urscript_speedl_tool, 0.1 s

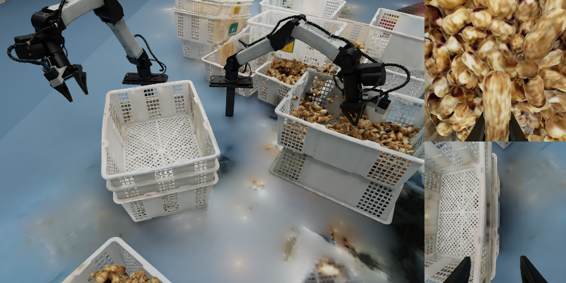R -458 534 809, 40 81 -43, -91 32 -25, 55. L 540 660 824, 31 91 -27, -66 0 -75, 23. Camera 911, 0 68 73, 100 0 0

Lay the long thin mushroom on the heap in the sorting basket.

speedl(in_tool([0.000, 0.000, 0.000, 0.00, 0.00, 0.00]), a=5) # right
rq_move(106) # right
speedl(in_tool([0.000, 0.000, 0.000, 0.00, 0.02, 0.00]), a=5) # left
rq_move(197) # left
